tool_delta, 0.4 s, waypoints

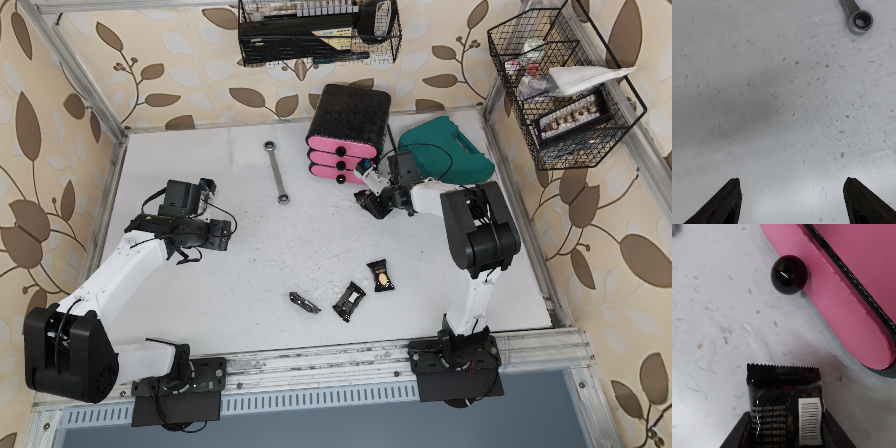R 78 927 608, -47 78 42, 69 2 73, 37. L -299 840 466, 9 88 48, 98 0 -19, 67. Camera 969, -1 87 50, 100 1 0

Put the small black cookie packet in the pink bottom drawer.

R529499473502509497496 L500500500500500500499
